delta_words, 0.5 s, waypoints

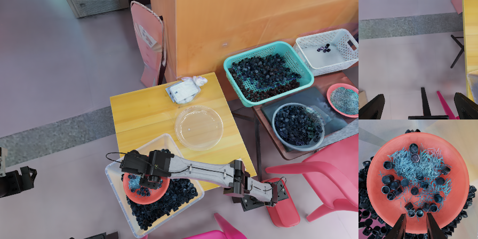R -114 841 110, -21 98 -3, 23 8 97, 29. L -515 694 92, -12 89 43, 97 0 25, 92. Camera 966, 0 92 39, 100 0 0

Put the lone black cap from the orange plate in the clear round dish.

R left 6 down 36 near 2 tipaway 2 cw 1 tipright 4 open 1 L right 0 tipaway 0
